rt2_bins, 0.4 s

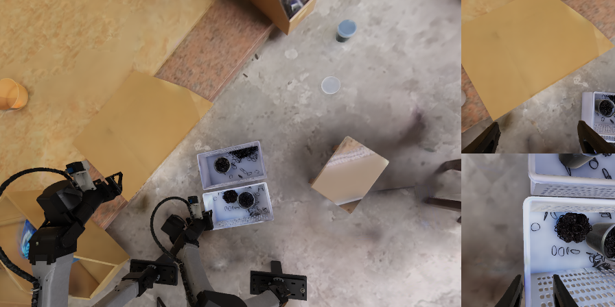R 249 41 126, 30 -10 -95, 22 -96 17, 32. L 400 311 382, 53 14 -83, 31 -95 4, 81. Camera 450 -202 1021, 6 16 -99, 2 -99 -16

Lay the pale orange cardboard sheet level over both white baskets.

0 127 72 179 135 120 120 166 181 116 74 106 89 182 64
